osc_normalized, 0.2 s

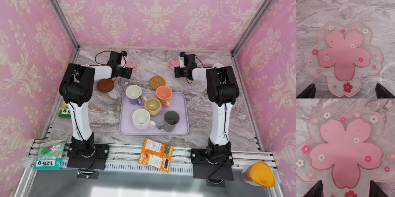R 536 -177 19, 66 18 -73, 25 -97 -1, 63. L 497 182 45, 63 -18 -75, -28 -96 -1, 83. Camera -151 -1 841, 49 3 -87, 5 -100 0

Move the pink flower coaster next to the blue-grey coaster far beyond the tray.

[0.002, 0.002, 0.001, 0.000, 0.000, 0.000, -0.29, 0.000, 0.000, 0.000, 0.000, 0.000, 0.000, -0.74]
